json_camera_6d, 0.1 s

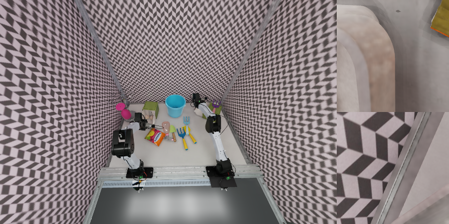R 327 -117 1119, 29 -18 94, 42 90 4, 93. L -224 126 971, 12 12 99, -12 99 -10, 25. Camera 875, -2 -64 -77
{"right": {"position": [0.327, -0.117, 1.119], "rotation": [0.857, -0.387, -0.339, 0.424, 0.905, 0.041], "gripper": 0.093}, "left": {"position": [-0.224, 0.126, 0.971], "rotation": [0.985, 0.110, -0.132, -0.124, 0.987, -0.101], "gripper": 0.025}}

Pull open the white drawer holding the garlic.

{"right": {"position": [0.322, -0.119, 1.121], "rotation": [0.861, -0.390, -0.328, 0.430, 0.901, 0.058], "gripper": 0.093}, "left": {"position": [-0.224, 0.126, 0.971], "rotation": [0.986, 0.105, -0.132, -0.119, 0.988, -0.102], "gripper": 0.024}}
